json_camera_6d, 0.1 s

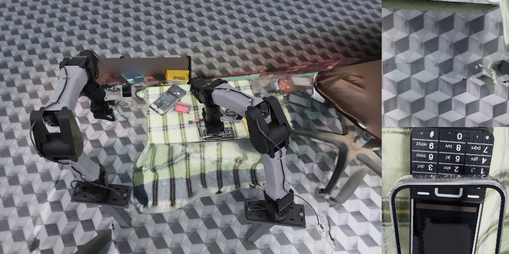R 90 9 1118, 10 50 86, 17 84 -51, 52. L -288 -60 1035, 27 47 84, 15 84 -52, 70. Camera 1015, 0 -52 -86
{"right": {"position": [0.090, 0.009, 1.118], "rotation": [0.981, -0.196, 0.005, 0.171, 0.843, -0.510], "gripper": 0.052}, "left": {"position": [-0.288, -0.060, 1.035], "rotation": [0.950, -0.271, -0.156, 0.153, 0.839, -0.522], "gripper": 0.070}}

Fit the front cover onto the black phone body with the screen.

{"right": {"position": [0.102, 0.010, 1.126], "rotation": [0.988, -0.149, -0.033, 0.111, 0.848, -0.518], "gripper": 0.049}, "left": {"position": [-0.288, -0.060, 1.034], "rotation": [0.950, -0.269, -0.156, 0.151, 0.839, -0.522], "gripper": 0.070}}
